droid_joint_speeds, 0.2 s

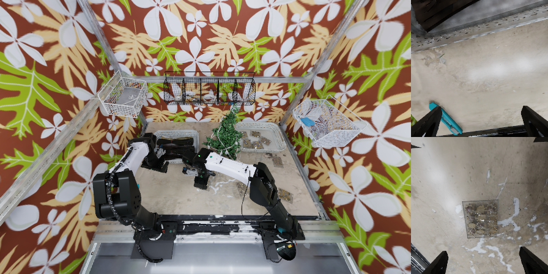R joints 59 132 117 -76 1 -16, 229 75 74, -1 -2 -100, 97 -25 0, 86. L joints 7 94 70 -66 0 20, 285 338 98, -1 1 -100, -25 -97 0, 90. Camera -47 67 800, 63 0 -78, 0 -100 0

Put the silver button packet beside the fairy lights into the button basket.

[0.01, -0.02, -0.53, 0.48, -0.01, -0.10, 0.06, 0.00, 0.00, 0.00, 0.00, 0.00, 0.00, 0.00]
